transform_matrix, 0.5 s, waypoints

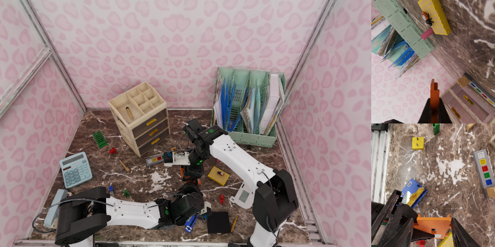R 253 -40 177, -11 44 -89, 99 9 -8, 55. L 241 -78 123, 87 -30 -40, -10 67 -73, 9. Camera -103 -57 912, 63 2 -77, 1 -100 -1
right matrix: -0.045 0.993 -0.111 0.253 0.895 0.089 0.436 -0.040 0.443 -0.080 -0.893 0.177; gripper: 0.055
left matrix: -0.490 -0.104 0.866 0.241 -0.676 0.672 -0.302 -0.078 -0.550 -0.733 -0.400 0.123; gripper: 0.009

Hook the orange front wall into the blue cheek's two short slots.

right matrix: -0.046 0.994 -0.098 0.259 0.892 0.085 0.444 -0.054 0.450 -0.067 -0.890 0.209; gripper: 0.056
left matrix: -0.489 -0.106 0.866 0.241 -0.677 0.672 -0.301 -0.078 -0.550 -0.733 -0.400 0.123; gripper: 0.000
